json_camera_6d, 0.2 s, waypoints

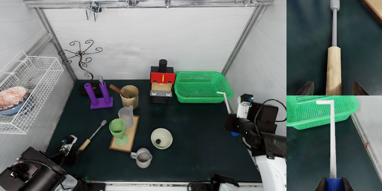R 385 101 608, 20 -11 97, 97 18 -17, 22. L -350 289 753, 42 -12 90, 85 39 -35, 54. Camera 792, -1 -65 -76
{"right": {"position": [0.385, 0.101, 0.608], "rotation": [0.157, -0.977, -0.146, 0.968, 0.182, -0.174], "gripper": 0.022}, "left": {"position": [-0.350, 0.289, 0.753], "rotation": [0.304, -0.914, -0.268, 0.855, 0.386, -0.347], "gripper": 0.054}}

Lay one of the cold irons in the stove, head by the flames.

{"right": {"position": [0.385, 0.100, 0.608], "rotation": [0.157, -0.977, -0.147, 0.968, 0.181, -0.175], "gripper": 0.000}, "left": {"position": [-0.349, 0.284, 0.751], "rotation": [0.297, -0.907, -0.300, 0.855, 0.392, -0.340], "gripper": 0.054}}
